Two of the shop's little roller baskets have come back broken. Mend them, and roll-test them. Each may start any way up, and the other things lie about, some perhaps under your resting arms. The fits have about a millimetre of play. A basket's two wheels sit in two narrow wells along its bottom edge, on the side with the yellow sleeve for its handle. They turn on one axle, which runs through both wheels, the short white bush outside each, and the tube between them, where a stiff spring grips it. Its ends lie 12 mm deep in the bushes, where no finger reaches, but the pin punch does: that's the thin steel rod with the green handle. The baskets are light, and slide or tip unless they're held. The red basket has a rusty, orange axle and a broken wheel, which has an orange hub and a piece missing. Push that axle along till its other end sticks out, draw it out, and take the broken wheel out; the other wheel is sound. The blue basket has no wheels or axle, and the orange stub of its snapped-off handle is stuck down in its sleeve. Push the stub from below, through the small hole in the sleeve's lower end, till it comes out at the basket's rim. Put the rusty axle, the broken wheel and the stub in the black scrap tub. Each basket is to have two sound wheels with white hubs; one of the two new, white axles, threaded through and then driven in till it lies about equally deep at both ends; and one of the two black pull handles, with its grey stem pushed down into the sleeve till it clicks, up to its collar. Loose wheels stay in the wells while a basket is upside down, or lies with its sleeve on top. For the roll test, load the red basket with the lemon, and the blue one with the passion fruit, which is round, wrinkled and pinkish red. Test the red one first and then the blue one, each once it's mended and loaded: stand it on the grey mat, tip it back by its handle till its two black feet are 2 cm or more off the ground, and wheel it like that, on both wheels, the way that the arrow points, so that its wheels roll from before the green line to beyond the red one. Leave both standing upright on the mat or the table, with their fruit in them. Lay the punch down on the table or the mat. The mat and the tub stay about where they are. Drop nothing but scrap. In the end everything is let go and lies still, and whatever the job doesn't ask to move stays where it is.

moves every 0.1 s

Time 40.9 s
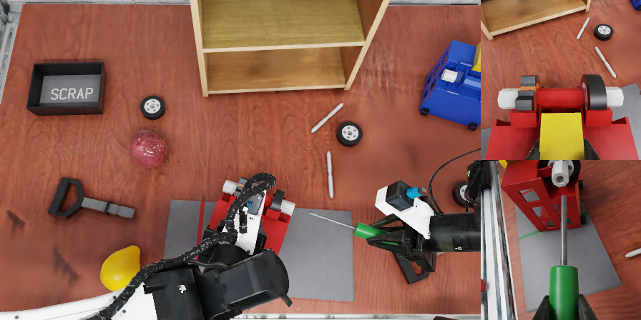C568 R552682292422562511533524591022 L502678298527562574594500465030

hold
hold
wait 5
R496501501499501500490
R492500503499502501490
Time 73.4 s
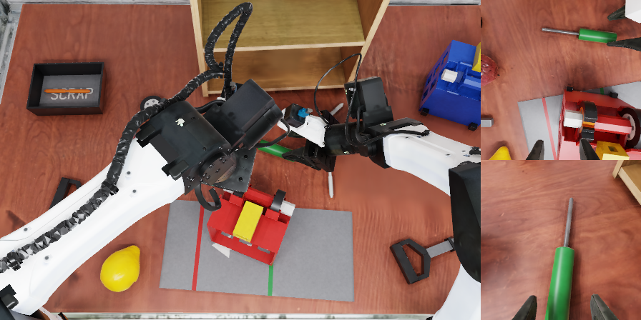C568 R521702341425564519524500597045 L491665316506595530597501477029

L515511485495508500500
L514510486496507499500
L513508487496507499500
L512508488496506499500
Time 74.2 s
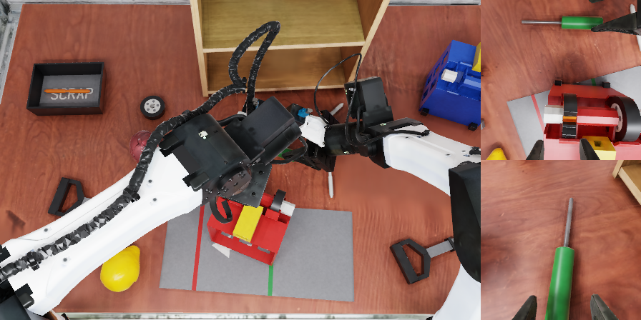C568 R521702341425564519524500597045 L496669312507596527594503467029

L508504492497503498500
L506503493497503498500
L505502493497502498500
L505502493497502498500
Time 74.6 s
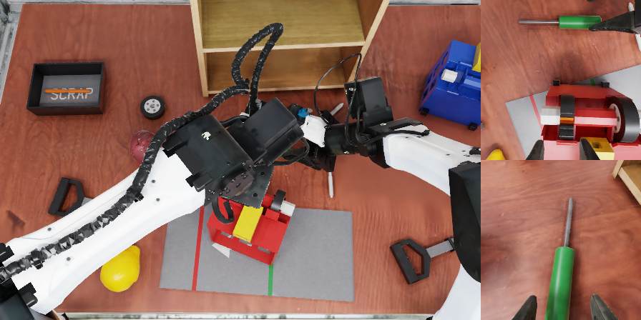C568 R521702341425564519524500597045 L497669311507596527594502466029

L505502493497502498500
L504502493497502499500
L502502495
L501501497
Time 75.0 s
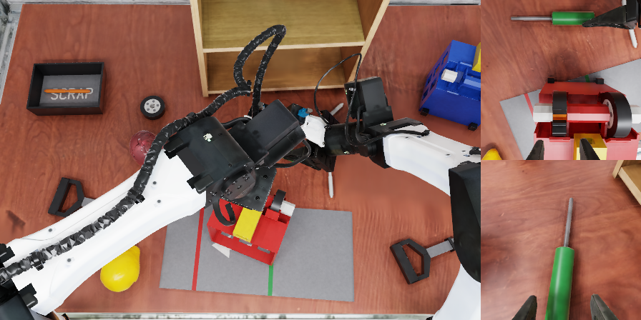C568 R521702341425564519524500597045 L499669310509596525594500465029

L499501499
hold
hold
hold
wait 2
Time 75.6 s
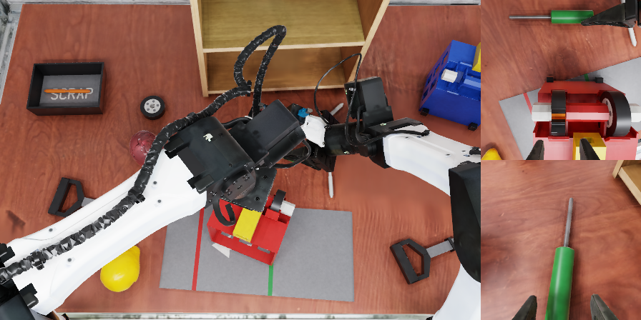C568 R521702341425564519524500597045 L499670310509597524593500464029

hold
hold
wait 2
L501506503
L501512505501501499500
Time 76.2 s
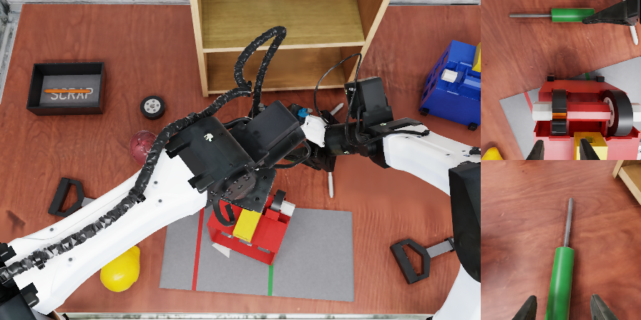C568 R521702341425564519524500597045 L498670309509597523593500464029

L502516506
L502512506
L505507507502501498500
L505506508502501497500
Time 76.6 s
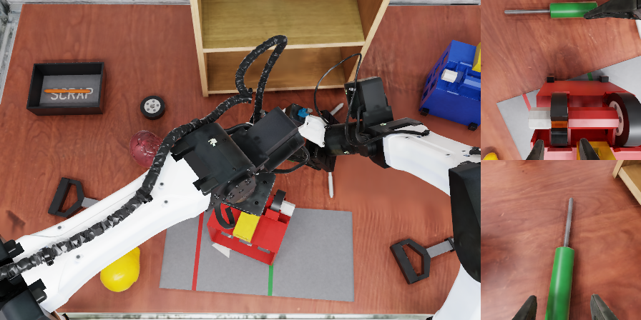C568 R521702341425564519524500597045 L499674309508597523593501462029

L504508507
L503510507
L504509508
L504508508501501498500
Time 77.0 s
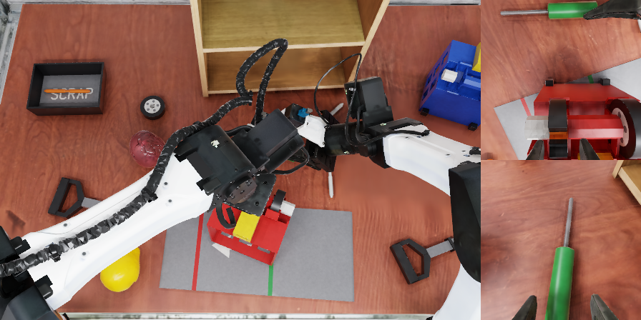C568 R521702341425564519524500597045 L499677310508597523592501461029

L503506507
L502503505
L502501504
L501501504
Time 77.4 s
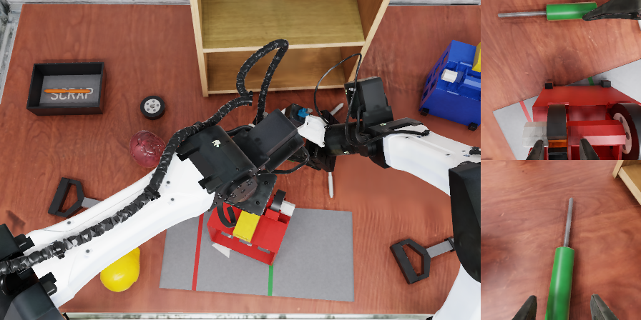C568 R521702341425564519524500597045 L499678311509597523592501460029

L501501504
L501501504
L501500503
L501499502
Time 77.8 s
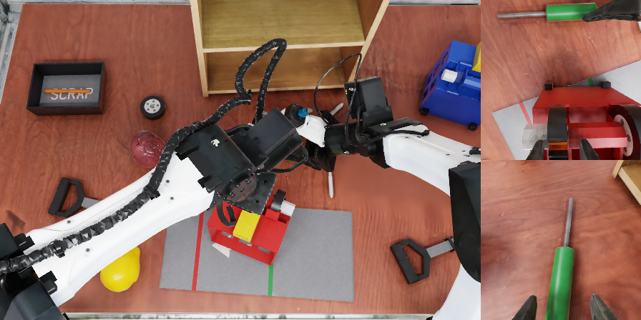C568 R521702341425564519524500597045 L499678311510597523592500460029

L501499502
L501499502
hold
hold
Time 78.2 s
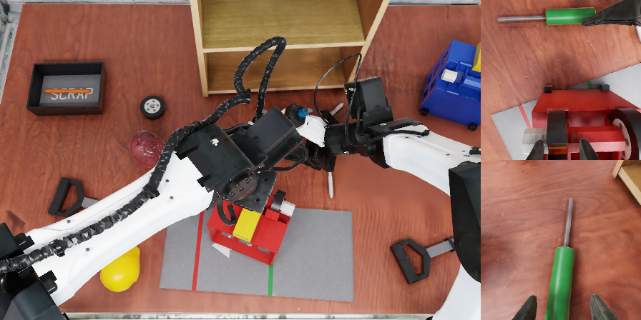C568 R521702341425564519524500597045 L500678312511596524592500461029

hold
hold
L499500499500499500471
L499500499500499500471
L499500499500500500487
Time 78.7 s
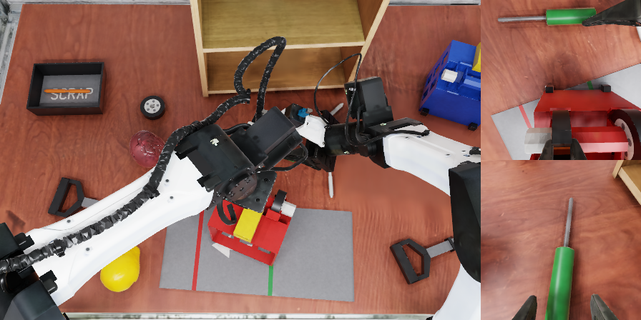C568 R521702341425564519524500597045 L500678312510596524592500461014

L499500499500500500487
L499500499500500500487
L503490508
L507479517
L510468525
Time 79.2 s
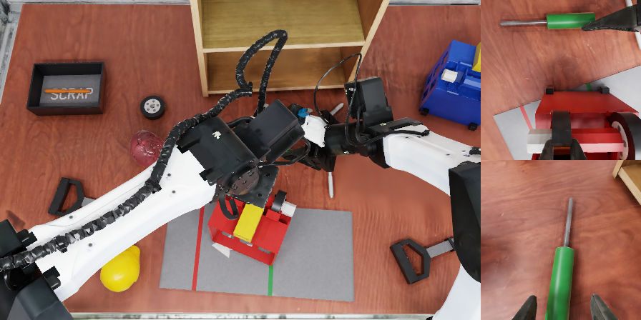C568 R521702341425564519524500597045 L500677313510597524592500461014

L511462528
L492464520500499502490
L474468513500498505490
L457483509500497506490
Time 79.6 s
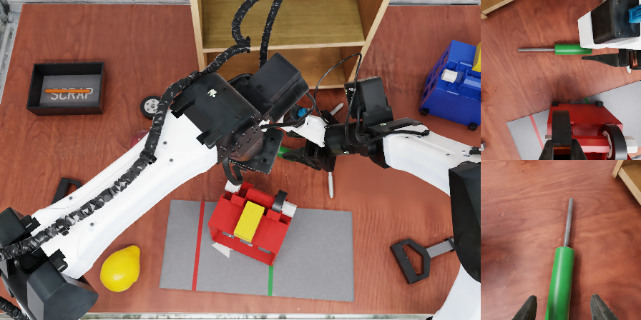C568 R521702341425564519524500597045 L500665323510596526593500465014

L452493510501497506490
L451496512504497505490
L467491509505498503490
L471489514508498502490
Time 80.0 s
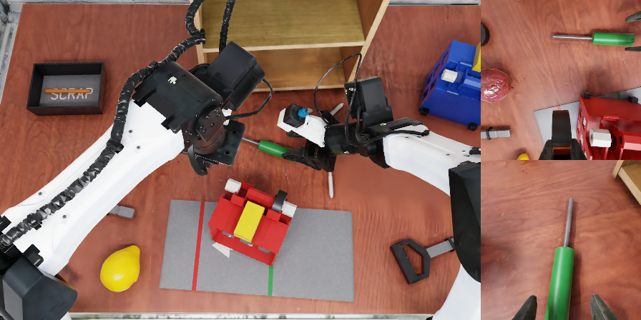C568 R521702341425564519524500597045 L486667326503597524595504470014

L470491518509498501490
L461495519509497502490
L469491518509497502490
L470490520510497502490
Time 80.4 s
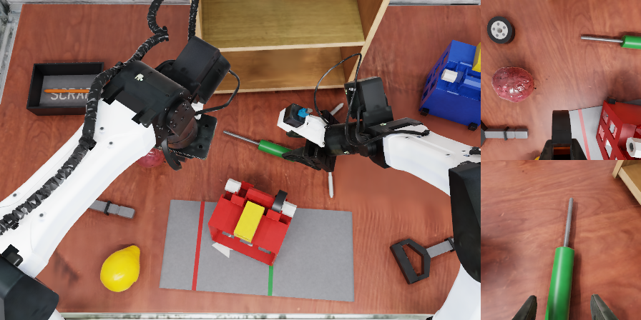C568 R521702341425564519524500597045 L475669329499596526596508475014

L470491522511497502490
L463495522510496503490
L470492520509496503490
L471491522510496503490
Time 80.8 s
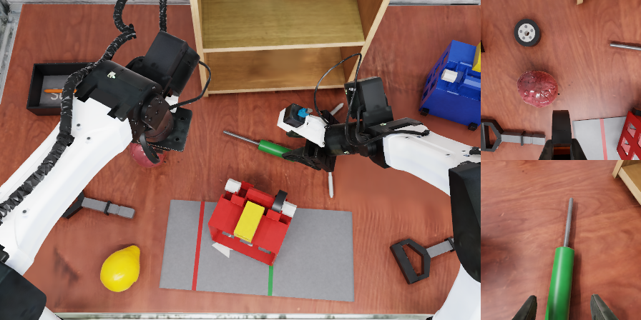C568 R521702341425564519524500597045 L464671334495595529597511480014

L469491523511496503490
L463494524511495504490
L469491521510496503490
L470490523511496504490
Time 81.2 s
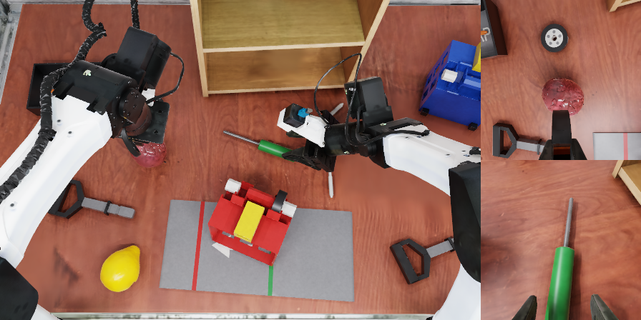C568 R521702341425564519524500597045 L454674338491594532598514486014

L470491525511496504490
L463493527511495505490
L470491523510496504490
L470493525510495505490
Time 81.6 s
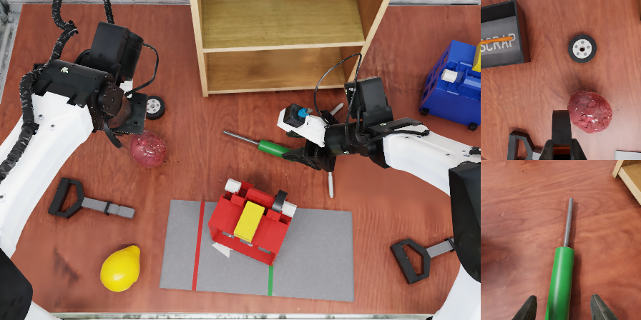C568 R521702341425564519524500597045 L445675343486592536598517492014

L470495527511495506490
L464498530511494506490
L470498525509495506490
L469500528509494506490
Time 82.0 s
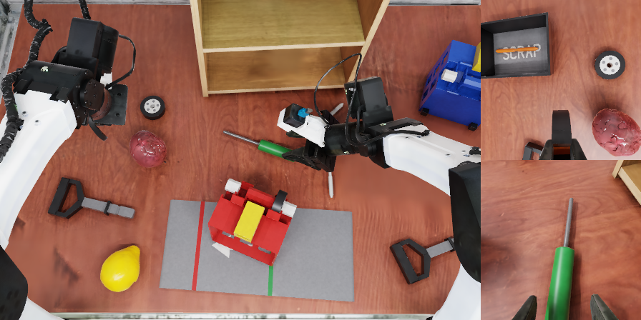C568 R521702341425564519524500597045 L435675348481589541598521501014

L469503530509494507490
L464507533509492508490
L470505527507493507490
L471503530508493507490
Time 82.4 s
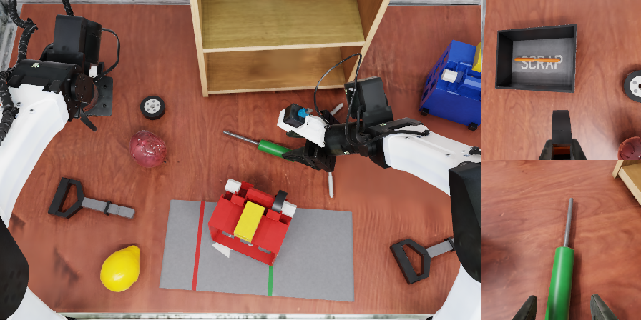C568 R521702341425564519524500597045 L426679354474587543596525508014

L470502533510492507490
L465502538511490508490
L470498533510492507490
L473495537512491508490
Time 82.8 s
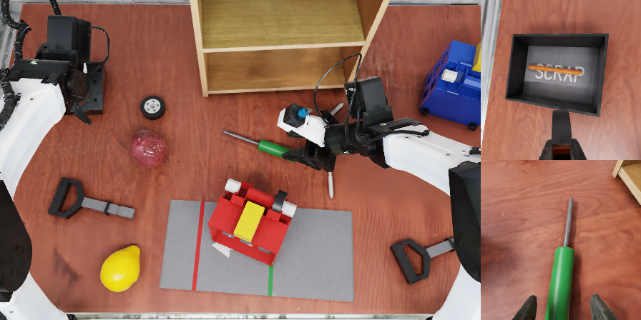C568 R521702341425564519524500597045 L418685360466584542594530516014

L475493542514490509490
L472494548516488510490
L474504543514487509490
L478508536513488507490
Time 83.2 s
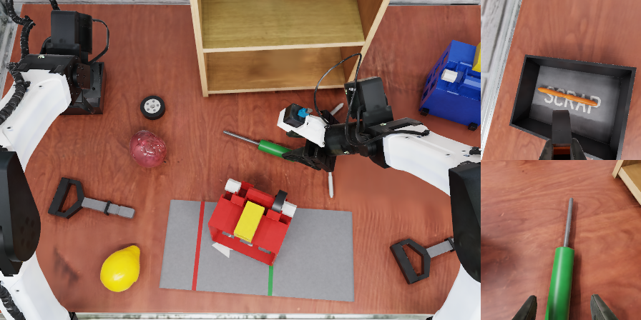C568 R521702341425564519524500597045 L412690369457579544590535525014

L484507530512490506490
L488499525512492505490
L490496521511494504490
L492495518510495504490
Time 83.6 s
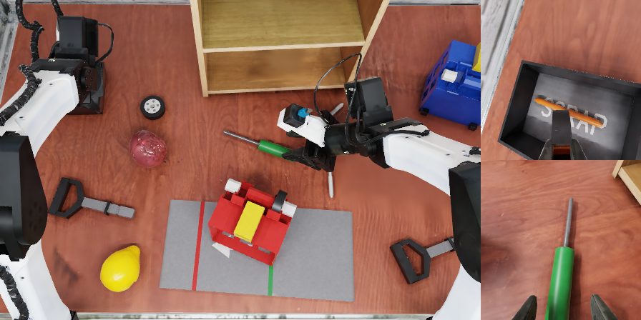C568 R521702341425564519524500597045 L410695373453576545588536531014

L493499515508496503490
L493503511506496503490
L494505509505497503490
L494505507505497503490
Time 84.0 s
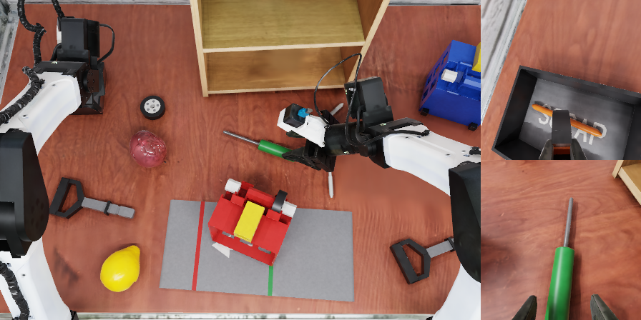C568 R521702341425564519524500597045 L410697374453575547588536532014

L494506507505497502490
L494505507505497502490
L494502508504497502490
L494499508504497502490
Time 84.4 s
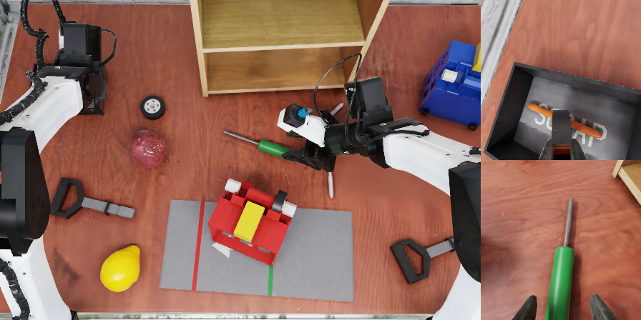C568 R521702341425564519524500597045 L410699374453574547588536532014

L494497508504497502490
L494496508505497502490
L494496508505497502490
L494496508504497502490
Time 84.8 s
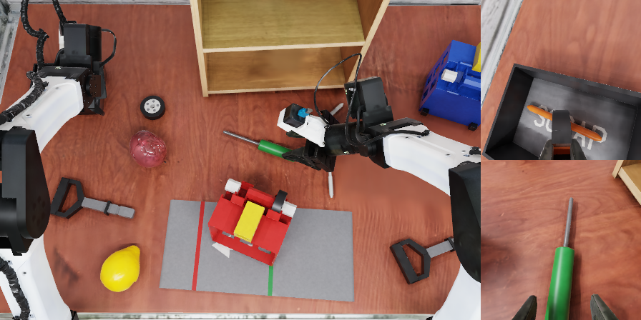C568 R521702341425564519524500597045 L410699375452574548588535533014

L495497506503497502490
L496497505502498502490
L498497504
L499497503
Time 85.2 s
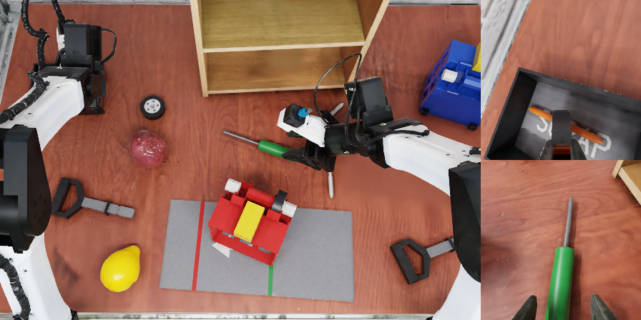C568 R521702341425564519524500597045 L408699376450572548586536535014

L500497502
L500497501
L500497501
L500498500
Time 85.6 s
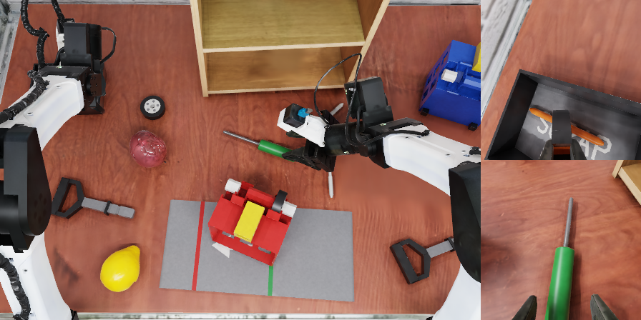C568 R521702341425564519524500597045 L408699376450572548586536536014

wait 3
L500499500500500500527
L501499499500500500527
L501499499500500500521
hold
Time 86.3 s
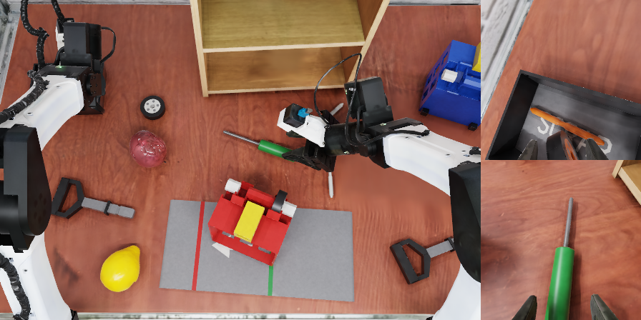C568 R521702341425564519524500597045 L408699376450572548586536536040

hold
hold
hold
hold
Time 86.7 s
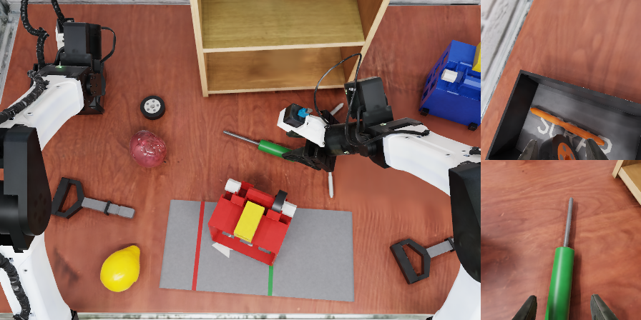C568 R521702341425564519524500597045 L408699376450572548586536536040

hold
hold
L501487499
L500474499
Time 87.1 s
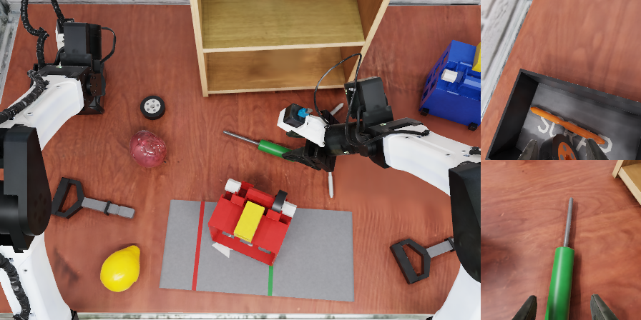C568 R521702341425564519524500597045 L408699376449572547586537536040

L504460496501501499500
L508447494503502499500
L511442491503503498500
L508456493502503499500
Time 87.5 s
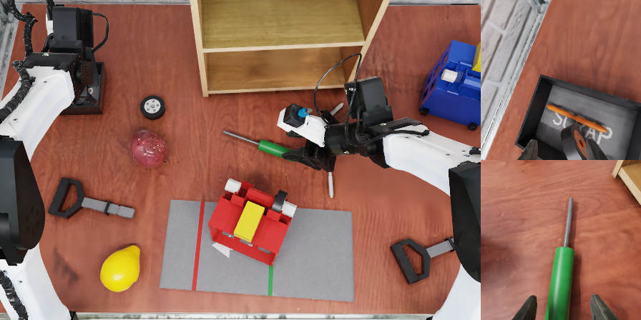C568 R521702341425564519524500597045 L408686375450571549586536536040

L516465488501505498500
L524473481500507497500
L530471475500508496500
L525477479500507496500
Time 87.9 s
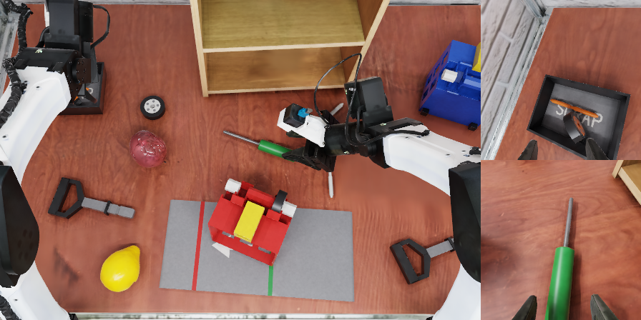C568 R521702341425564519524500597045 L413676370452570553588535533040

L525479479500507495500
L526483476499508495500
L532484470499510495500
L527486477499508495500
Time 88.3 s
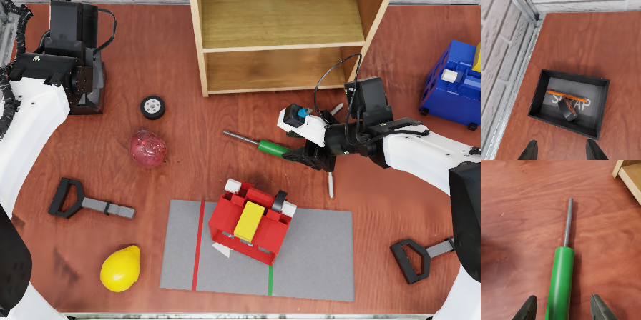C568 R521702341425564519524500597045 L420668364457571556590532529040

L528485477500508495513
L528487476500508494513
L534487470500510494506
L528489476500509494500
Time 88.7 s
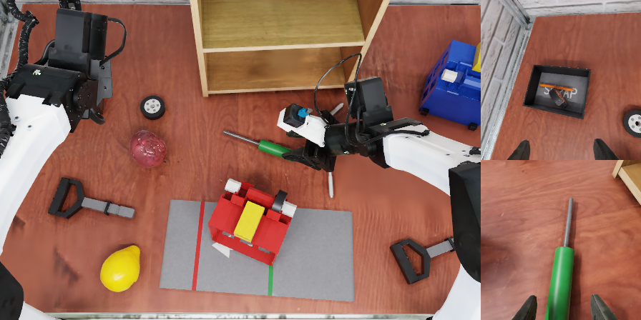C568 R521702341425564519524500597045 L426663358462571560593529524052

L528489475500509494500
L529492473500509494500
L535494468499510494500
L529495475499508495500
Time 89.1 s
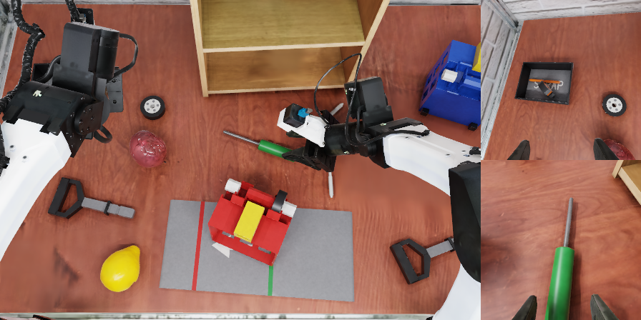C568 R521702341425564519524500597045 L436658350471570565595525516052

L528495475500508495500
L529498473499508495500
L534498467499510495500
L527497475499508495500
